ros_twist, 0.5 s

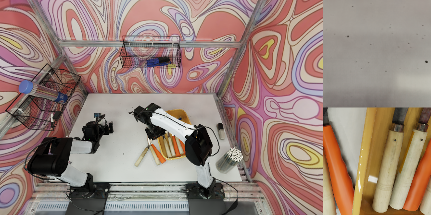R 250 -58 159, 8 -19 -98, 41 -89 20, 31. L 383 307 85, 89 4 -45, 4 -100 0, 93. Camera -139 -72 883, 64 0 -77, 0 -100 0

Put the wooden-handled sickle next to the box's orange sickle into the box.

right_twist: {linear: {x: -0.031, y: 0.052, z: 0.005}, angular: {x: 0.06, y: 0.02, z: 0.02}}
right_gripper: {position: 0.033}
left_twist: {linear: {x: 0.000, y: 0.000, z: 0.000}, angular: {x: 0.00, y: 0.00, z: 0.00}}
left_gripper: {position: 0.093}
